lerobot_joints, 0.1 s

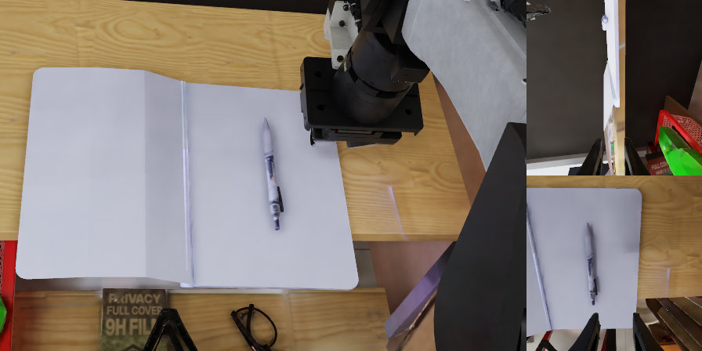R joints -3 111 92 -59 1 -2, 414 -255 107, 19 -3 -98, -3 -100 2, 32. L joints -73 140 46 81 -69 79, 265 -101 12, 100 -6 -8, -8 3 -100, 22. Camera -8 -17 683, 53 -23 -81, -11 -97 21
{"right_j1.pos": -3.0, "right_j2.pos": 111.1, "right_j3.pos": 91.9, "right_j4.pos": -59.5, "right_j5.pos": 0.8, "right_j6.pos": -1.8, "right_grip.pos": 34, "left_j1.pos": -73.0, "left_j2.pos": 140.5, "left_j3.pos": 46.0, "left_j4.pos": 81.1, "left_j5.pos": -69.3, "left_j6.pos": 79.0, "left_grip.pos": 23}

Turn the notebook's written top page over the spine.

{"right_j1.pos": -3.7, "right_j2.pos": 109.8, "right_j3.pos": 93.3, "right_j4.pos": -62.8, "right_j5.pos": -0.4, "right_j6.pos": -2.9, "right_grip.pos": 34, "left_j1.pos": -73.0, "left_j2.pos": 140.5, "left_j3.pos": 46.0, "left_j4.pos": 81.1, "left_j5.pos": -69.3, "left_j6.pos": 79.0, "left_grip.pos": 23}
